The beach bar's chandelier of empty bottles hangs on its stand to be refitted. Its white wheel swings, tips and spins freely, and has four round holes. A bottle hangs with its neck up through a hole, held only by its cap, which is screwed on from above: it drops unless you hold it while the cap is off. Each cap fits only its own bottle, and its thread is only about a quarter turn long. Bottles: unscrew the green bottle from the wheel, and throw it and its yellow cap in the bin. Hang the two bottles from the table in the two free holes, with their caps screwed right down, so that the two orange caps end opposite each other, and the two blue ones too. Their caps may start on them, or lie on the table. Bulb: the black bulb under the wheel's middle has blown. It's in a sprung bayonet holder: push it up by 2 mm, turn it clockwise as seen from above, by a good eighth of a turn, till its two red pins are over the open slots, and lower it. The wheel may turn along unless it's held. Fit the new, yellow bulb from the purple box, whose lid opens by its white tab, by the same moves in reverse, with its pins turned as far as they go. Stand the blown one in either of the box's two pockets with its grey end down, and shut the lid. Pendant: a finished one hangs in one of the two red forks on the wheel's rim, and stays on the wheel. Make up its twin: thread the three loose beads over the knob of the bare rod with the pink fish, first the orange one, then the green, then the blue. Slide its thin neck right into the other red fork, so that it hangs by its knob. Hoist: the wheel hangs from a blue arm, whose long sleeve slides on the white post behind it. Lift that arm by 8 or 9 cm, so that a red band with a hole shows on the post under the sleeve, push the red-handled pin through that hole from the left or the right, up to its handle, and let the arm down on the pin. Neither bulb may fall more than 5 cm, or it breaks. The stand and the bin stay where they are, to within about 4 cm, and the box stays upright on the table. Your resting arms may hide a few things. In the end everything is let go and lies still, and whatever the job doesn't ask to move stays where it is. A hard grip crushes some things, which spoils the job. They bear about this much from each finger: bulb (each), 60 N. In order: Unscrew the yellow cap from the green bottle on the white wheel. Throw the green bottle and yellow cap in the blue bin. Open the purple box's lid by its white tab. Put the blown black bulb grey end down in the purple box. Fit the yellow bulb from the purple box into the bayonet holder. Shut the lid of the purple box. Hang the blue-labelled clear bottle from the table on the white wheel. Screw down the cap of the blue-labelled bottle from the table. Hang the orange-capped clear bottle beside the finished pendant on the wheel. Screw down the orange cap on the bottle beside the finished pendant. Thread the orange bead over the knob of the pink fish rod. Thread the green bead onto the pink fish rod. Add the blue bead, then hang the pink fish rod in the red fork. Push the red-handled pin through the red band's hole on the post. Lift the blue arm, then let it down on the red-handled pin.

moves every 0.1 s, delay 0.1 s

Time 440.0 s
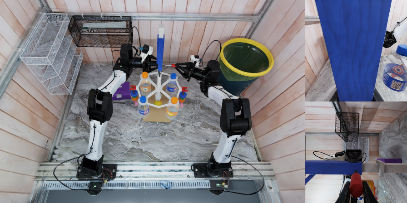C560 R529671406410499543500600502016 L511668406600501497497499400032

L494428487504496495500
L494432487504496495500
L495435487504496496500
L495438487504497496500
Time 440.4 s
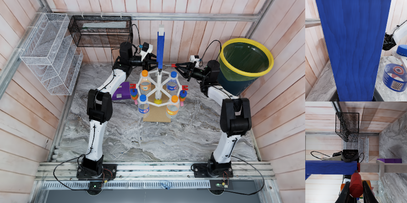C560 R529671406410499543500600502016 L511664406600500497497499400032

L495439487504497496500
L494441487504497496500
L495443487504497496500
L495445487504497496500
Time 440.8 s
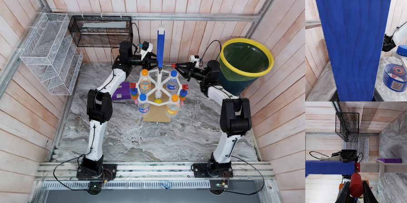C560 R529671406410499543500600502016 L511662406600500498498499400032

L495450488504497497500
L496458488504499497500
L497466489504500498500
L497474490504501498500
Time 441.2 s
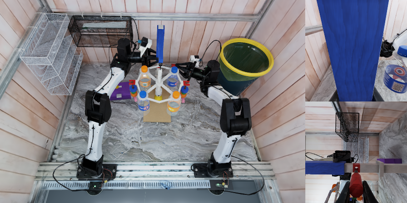C560 R529671406410499543500600502016 L510656405600499501501499400032

L497474490504501498500
L498474490504501498500
R498500500 L498478491504501498500
R495500500 L498481492504501498500
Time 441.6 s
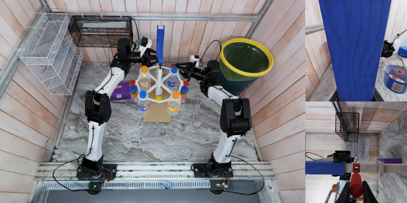C560 R529671406410499543500600502016 L510656405600499501501498400032

R493500499 L499484493503501499500
R491500499 L499487494503501499500
R492500500 L499490495
R493500501 L500492497503501499500
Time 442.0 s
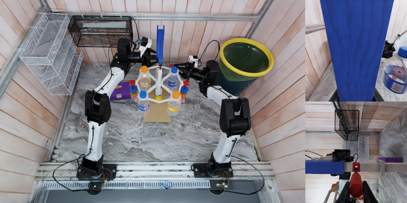C560 R527672405409499541500600502016 L510656405600499502502497400033

R496500502 L500492496
R496500503 L500495497502501499500
R496500503 L500498498
R497500503 L500498498
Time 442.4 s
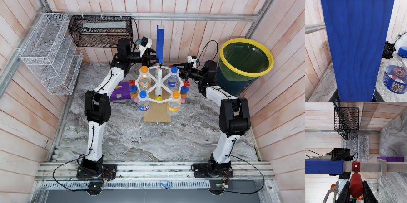C560 R525672404409499541500600502016 L510656405600499502502497400033

R496500503 L500498498
R495500504 L500498498
R496500504 L500498498
R498500504 L500498498
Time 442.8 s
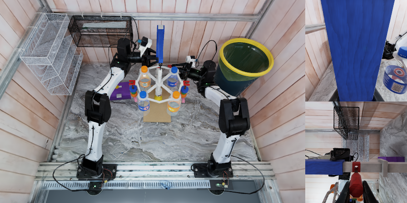C560 R524671404409499541500600502016 L510656405600499502502497400033

R500501504 L500498498
R500501504 L500498498
R500501503 L500498499
R500501502 L500498499
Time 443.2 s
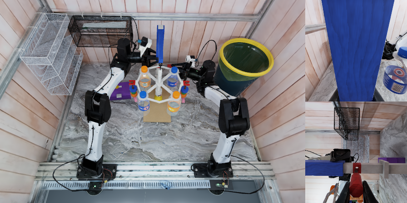C560 R524671405409499542500600502016 L510656405600499502502497400033

R500502501 L500498499
L500498499
L500498499
L500498499
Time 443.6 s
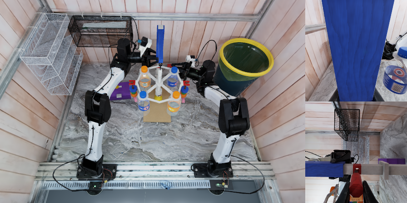C560 R524671405410499543500600502016 L510656405600499502502497400033

L500498499
L500498499
L500498499
R499501500 L500502500
R498501500 L500505500501500500500
R497501500 L500509500
R496501500 L500512500500500500500
R496500500 L500512500
